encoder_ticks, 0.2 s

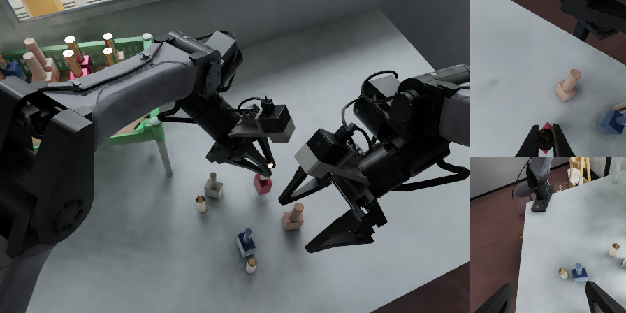R joints 16 93 63 -74 -63 -89, 186 -96 172, -36 83 -43, 92 26 -28, 76. L joints -35 138 115 -64 55 81, 311 -72 88, -45 -68 -58, -86 50 9, 15. Camera 24 13 627, 49 -5 -87, -6 -100 3
2228,3107,2761,1203,1336,1036,76,1653,3620,3361,1322,2674,2966,15

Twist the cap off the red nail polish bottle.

2230,3155,2945,1064,1318,992,77,1690,3523,3444,1099,2682,3043,0
